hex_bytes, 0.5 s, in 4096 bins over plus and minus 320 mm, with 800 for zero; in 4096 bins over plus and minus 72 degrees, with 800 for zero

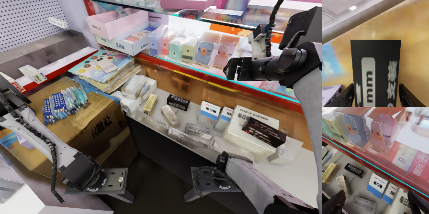R 273 249 380, -1 57 82, 100 0 2, 93. L -647 461 334, -19 97 -17, -59 3 81, 66. Camera 624, 1 76 65, 100 -1 0

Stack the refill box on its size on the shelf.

8008008008008008000008118096E77ED80E7F8484
